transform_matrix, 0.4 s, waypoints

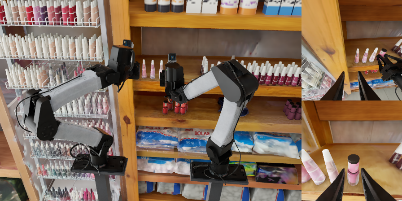R 367 -31 250, 100 5 -5, 5 -100 0, 38. L 269 133 312, 96 -9 -26, -9 -100 1, 32. Camera -695 -38 749, 85 8 -53, 9 -100 0
right matrix: 0.050 0.052 0.997 0.367 0.000 -0.999 0.052 -0.031 0.999 -0.002 -0.050 0.250; gripper: 0.038
left matrix: 0.260 -0.089 0.962 0.269 -0.018 -0.996 -0.087 0.133 0.966 0.005 -0.260 0.312; gripper: 0.032

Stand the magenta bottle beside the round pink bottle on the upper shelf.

right matrix: 0.055 0.182 0.982 0.308 0.022 -0.983 0.181 -0.045 0.998 0.012 -0.058 0.232; gripper: 0.052
left matrix: 0.261 -0.089 0.961 0.269 -0.019 -0.996 -0.087 0.133 0.965 0.004 -0.262 0.312; gripper: 0.033
